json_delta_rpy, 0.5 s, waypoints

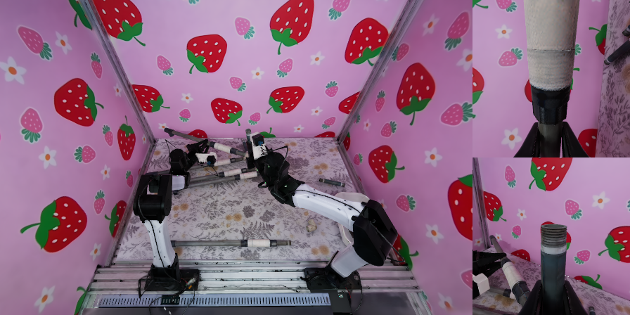R 410 -5 326, 94 35 1, 35 -93 12, 21. L 544 199 192, 82 -57 3, -9 -18 -98, 21. Camera -133 45 894, 64 1 -77, -1 -100 -2

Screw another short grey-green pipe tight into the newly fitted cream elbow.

{"right": {"position": {"x": 2.3, "y": -1.9, "z": -5.3}, "rotation": {"roll": -1.7, "pitch": -3.8, "yaw": -27.3}, "grip": 0.00}, "left": {"position": {"x": 0.7, "y": 0.7, "z": -2.4}, "rotation": {"roll": 0.2, "pitch": 0.6, "yaw": 0.5}, "grip": 0.00}}
